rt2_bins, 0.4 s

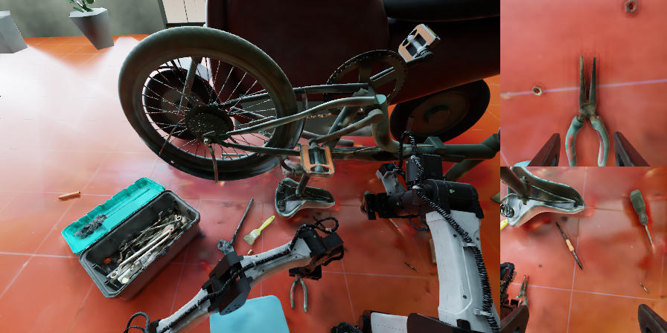R 277 -355 317, 47 0 -88, 2 -100 1, 94. L 190 -142 57, 6 -1 -100, -19 -98 -1, 47. Camera -79 33 887, 69 -1 -72, -4 -100 -2

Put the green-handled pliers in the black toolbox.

0 128 128 128 128 128 128 0 126 128 125 128 128 128 126
